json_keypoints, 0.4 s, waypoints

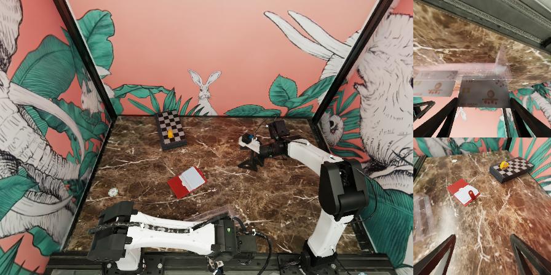R 387 -95 131, 15 79 -59, 98 -19 -2, 92. L 87 67 139, 49 20 -85, -35 93 1, 85. Camera -124 67 878, 64 -1 -77, 0 -100 2
{"right": {"points": [369.2, -189.9, 201.8, 331.6, -84.1, 131.4, 441.8, -105.7, 129.6]}, "left": {"points": [28.0, 43.9, 241.0, 68.5, 116.3, 139.7, 105.6, 18.6, 138.6]}}

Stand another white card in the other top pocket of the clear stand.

{"right": {"points": [369.0, -190.4, 202.4, 330.2, -84.5, 132.4, 441.5, -105.7, 130.4]}, "left": {"points": [17.6, 42.1, 224.5, 65.2, 114.8, 127.5, 100.8, 20.1, 126.8]}}
